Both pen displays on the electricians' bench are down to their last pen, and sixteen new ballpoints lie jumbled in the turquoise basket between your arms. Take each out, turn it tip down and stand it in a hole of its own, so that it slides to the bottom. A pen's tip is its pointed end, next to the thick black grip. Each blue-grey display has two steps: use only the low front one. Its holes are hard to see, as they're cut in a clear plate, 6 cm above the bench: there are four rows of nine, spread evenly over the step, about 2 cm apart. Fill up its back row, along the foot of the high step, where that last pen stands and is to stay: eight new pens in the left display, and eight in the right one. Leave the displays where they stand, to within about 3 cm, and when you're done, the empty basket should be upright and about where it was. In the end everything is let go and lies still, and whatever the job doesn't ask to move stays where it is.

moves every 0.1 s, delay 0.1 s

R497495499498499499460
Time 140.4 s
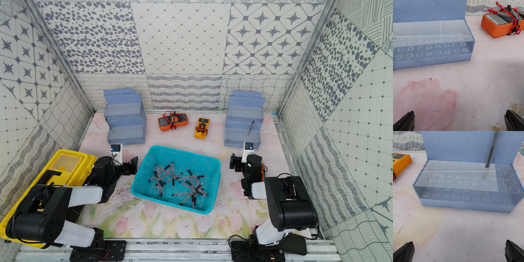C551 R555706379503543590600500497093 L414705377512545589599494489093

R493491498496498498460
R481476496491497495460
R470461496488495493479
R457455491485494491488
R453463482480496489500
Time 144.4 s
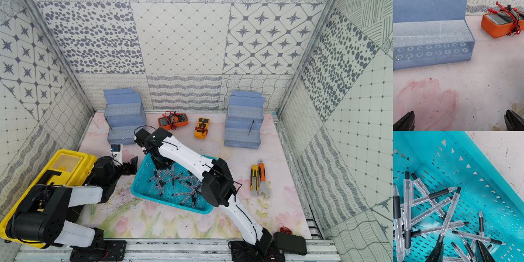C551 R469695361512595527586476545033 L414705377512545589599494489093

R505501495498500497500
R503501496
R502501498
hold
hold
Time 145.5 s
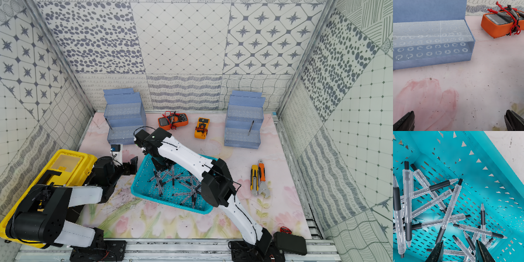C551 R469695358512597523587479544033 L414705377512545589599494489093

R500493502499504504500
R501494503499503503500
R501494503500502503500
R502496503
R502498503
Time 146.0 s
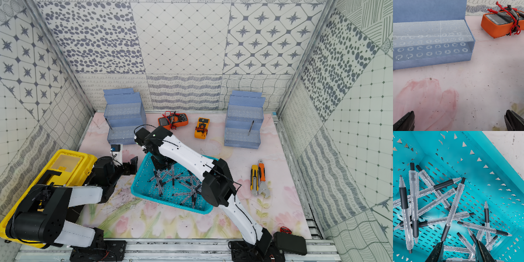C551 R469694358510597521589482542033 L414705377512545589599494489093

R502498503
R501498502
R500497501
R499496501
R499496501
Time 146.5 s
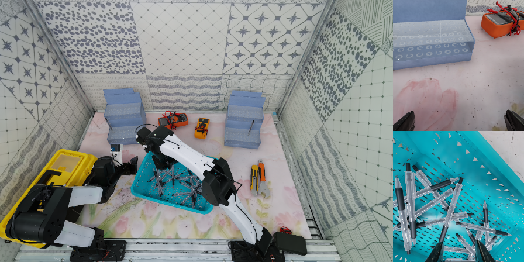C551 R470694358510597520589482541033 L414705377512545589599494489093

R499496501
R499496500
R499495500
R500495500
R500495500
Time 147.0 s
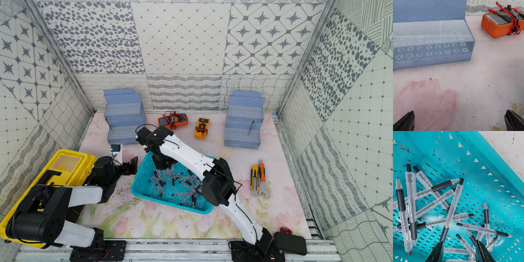C551 R469694359510597521590482541033 L414705377512545589599494489093

R500497500
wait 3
R500503499500498498500
R499506498500496497500
R499521498499495495500
R500536497498494493500
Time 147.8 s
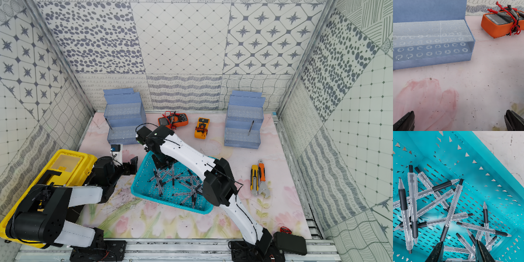C551 R469694358509597521589482541033 L414705377512545589599494489093

R500540498498495492500
R498538500499496494500
R495537502500498495500
R497535501500498495500
R498530501500498495500
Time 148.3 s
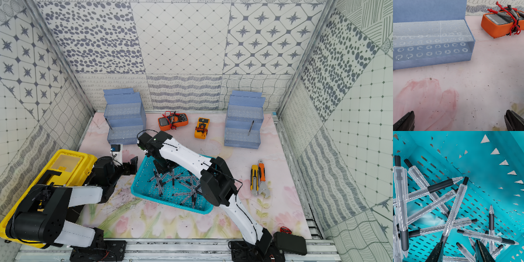C551 R470704358513597519588480544033 L414705377512545589599494489093

R499530500500498495500
R499531500500498496500
R499529499499498495500
R499524499499498496500
R498518500500498496500
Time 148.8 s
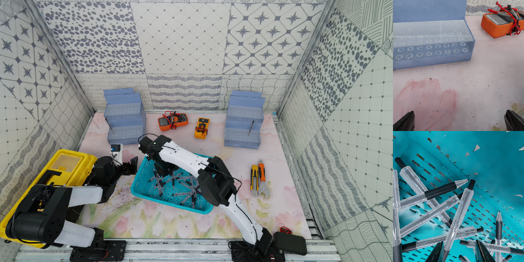C551 R470709358514597519588479544033 L414705377512545589599494489093

R499517499500498496500
R500517498499498495500
R501517498499498495500
R503522499499499496500
R504522501
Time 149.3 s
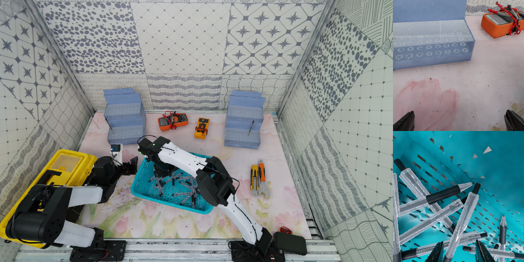C551 R470713358516597518587478545033 L414705377512545589599494489093

R504517502
R502512504
R501507504
R501504504
R501502503500500500467
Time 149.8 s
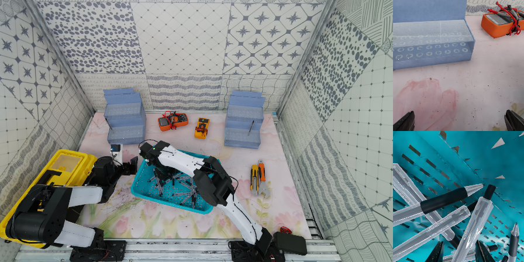C551 R470718357516597518586477545033 L414705377512545589599494489093

R501500503500500500467
R502500502500500500487
R501500502500500500492
R501500501500500500492
R501500501500500499492
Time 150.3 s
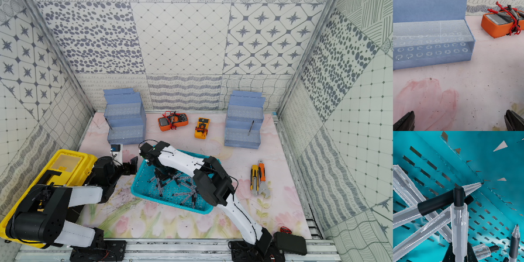C551 R470718357516597519586477546009 L414705377512545589599494489093

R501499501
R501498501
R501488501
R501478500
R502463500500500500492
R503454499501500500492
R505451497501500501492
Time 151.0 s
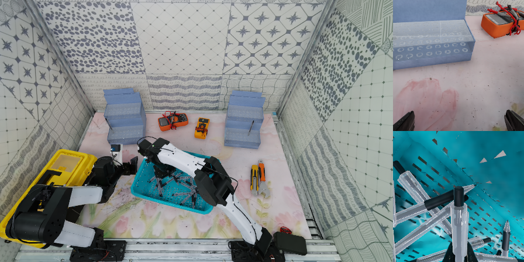C551 R468710359514597520586478545009 L414705377512545589599494489093

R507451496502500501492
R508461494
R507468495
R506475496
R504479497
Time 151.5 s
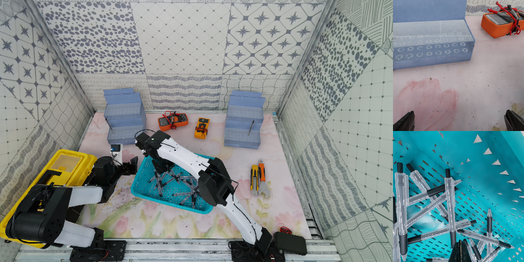C551 R469701359515597520586477545000 L414705377512545589599494489093

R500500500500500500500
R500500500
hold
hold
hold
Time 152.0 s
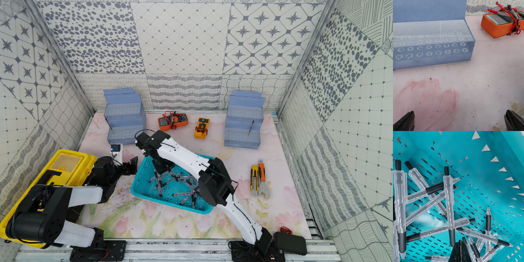C551 R470702359515597520586477546000 L414705377512545589599494489093

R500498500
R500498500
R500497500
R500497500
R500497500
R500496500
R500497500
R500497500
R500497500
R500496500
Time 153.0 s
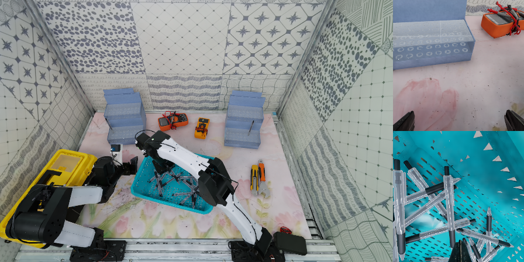C551 R470702358515597520586477546000 L414705377512545589599494489093

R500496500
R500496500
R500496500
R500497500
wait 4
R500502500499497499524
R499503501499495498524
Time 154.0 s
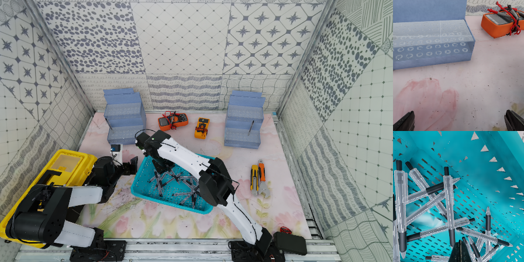C551 R470701359515597521586477546007 L414705377512545589599494489093

R498513502498490496517
R497523503497486495500
R497529504497487495500
R497534503497489494500
R497534503498493496500
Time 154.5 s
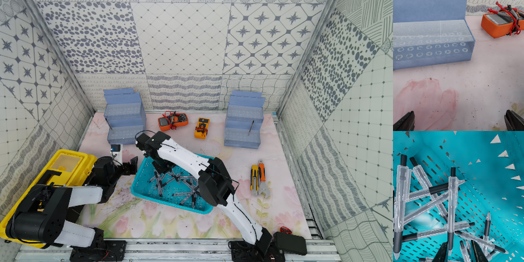C551 R469704359515597521579476557023 L414705377512545589599494489093

R498536503498496496500
R499533501498498497500
R498526502498499498500
R498521502
R499518502
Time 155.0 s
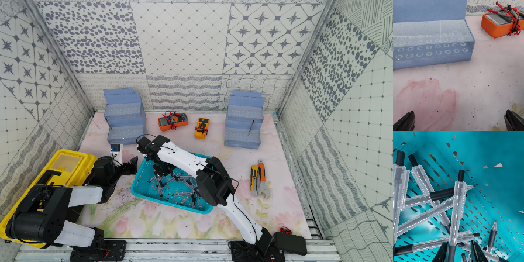C551 R469709359515597521577475559023 L414705377512545589599494489093

R500518501498499497500
R500518500498500497500
R502522501498500497500
R503523503
R503518503
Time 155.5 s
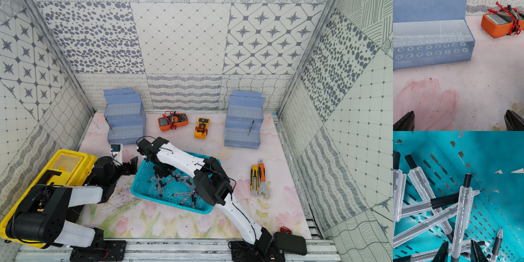C551 R469714359517597520576475560023 L414705377512545589599494489093

R503514503
R501509502
R500505501
R500502500500500500476
R500502500500500500476
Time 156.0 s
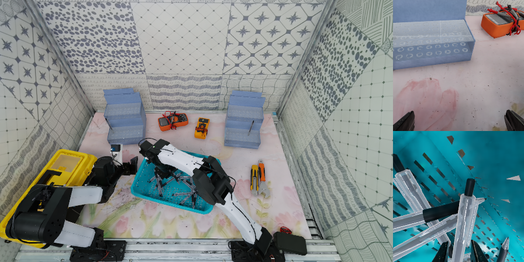C551 R470717360517597520576475560009 L414705377512545589599494489093

R501502500500500500491
R501502499500500500492
R501501499499500499492
R501500499
R501499499
R501488499
R501478499
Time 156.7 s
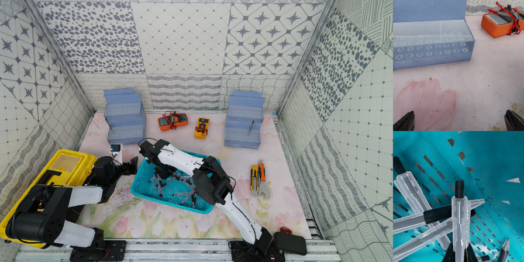C551 R470717360517597520576475560009 L414705377512545589599494489093

R501463499500500500492
R502453499501500501492
R504450497501500501492
R505449496502500502492
R506460495
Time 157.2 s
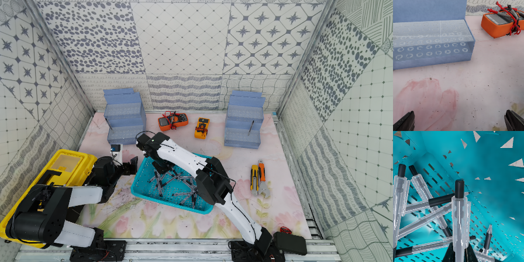C551 R468704362514597522577475559009 L414705377512545589599494489093

R506470495
R505475496
R502477497
R502480498
R501482498
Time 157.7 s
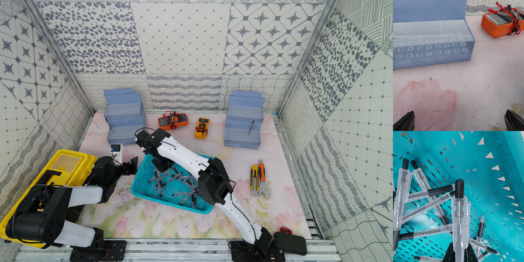C551 R469701361515597521576475559009 L414705377512545589599494489093

R501482499502500502492
R500482499503500502492
R500483499503500503492
R500485500502500502492
R500489500
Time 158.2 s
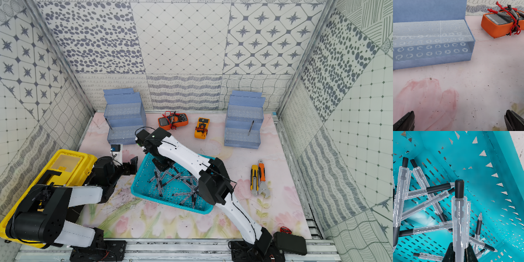C551 R470697361514596523577475559009 L414705377512545589599494489093

R500497500
R500503499
R500504499
R500504500
R500504500
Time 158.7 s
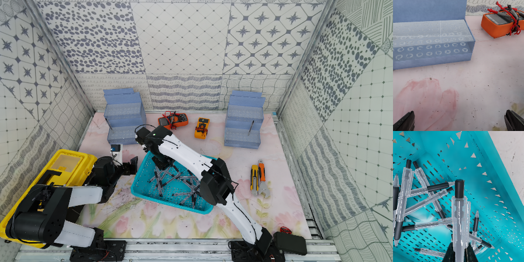C551 R470696361514596523577475559009 L414705377512545589599494489093

R500504500
R500504500
R500504500
R500504500
R500504500
R500504500
R499503500
R499502500
R499502500
R499502501
R499502501
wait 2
R500495501502501502492 L500495500500500500460
R502490502505502504492 L500491500500500500460
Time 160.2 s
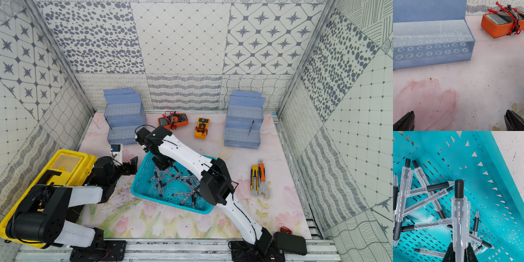C551 R470696361514596523577475559009 L414705377512545588599494489073

R509471505510504509492 L501477500500502502460
R514447510517506515492 L502463501502505503479
R520424519523507520492 L507453501503511508490
R526415528527509522492 L512454498502517512500
R529430531525508519492 L517469493499519514500
